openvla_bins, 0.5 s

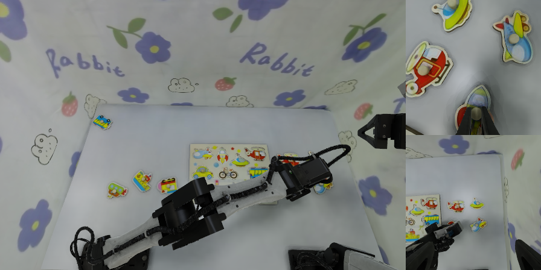R 412 -3 429, 2 1 100, 100 5 -2, 94. L 310 160 655, 47 20 86, 43 80 -42, 12. Camera 678, 0 -48 -88

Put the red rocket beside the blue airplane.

128 128 128 128 128 128 254 127 129 130 129 128 128 0
